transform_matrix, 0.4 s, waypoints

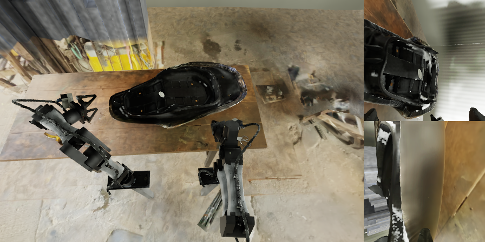R 231 -207 150, 85 19 -49, -45 -21 -87, 0. L 297 344 264, 74 -61 -29, 13 -29 95, 92. Camera -184 -27 989, 46 -2 -89, -5 -100 0
right matrix: 0.266 -0.449 0.853 0.231 -0.959 -0.214 0.187 -0.207 0.098 -0.868 -0.487 0.150; gripper: 0.000
left matrix: 0.660 0.126 0.741 0.297 0.738 -0.294 -0.607 0.344 0.141 0.947 -0.287 0.264; gripper: 0.092

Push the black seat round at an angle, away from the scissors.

right matrix: 0.228 -0.438 0.869 0.233 -0.967 -0.206 0.150 -0.213 0.113 -0.875 -0.471 0.153
left gripper: 0.093
